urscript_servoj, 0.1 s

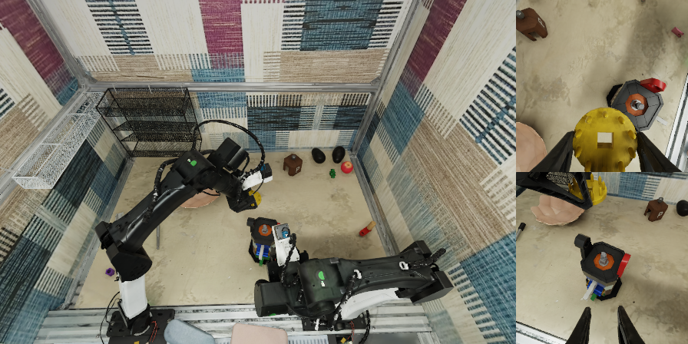R joints 98 60 66 -83 56 76, 121 -125 260, 80 22 -56, 26 -97 -2, 25. L joints -49 111 129 -77 9 22, 278 -53 282, 19 -49 -85, -95 -30 -4, 57. Camera -132 -73 893, 64 -1 -77, -3 -100 -1
servoj([1.7059, 1.0539, 1.1563, -1.4562, 0.9731, 1.3324]) # right
rq_move(186) # right
servoj([-0.8633, 1.9310, 2.2431, -1.3513, 0.1656, 0.3821]) # left
rq_move(97) # left

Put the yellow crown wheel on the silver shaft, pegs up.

rq_move(184) # right
servoj([-0.9321, 1.9681, 2.2288, -1.3813, 0.2834, 0.5963]) # left
rq_move(128) # left
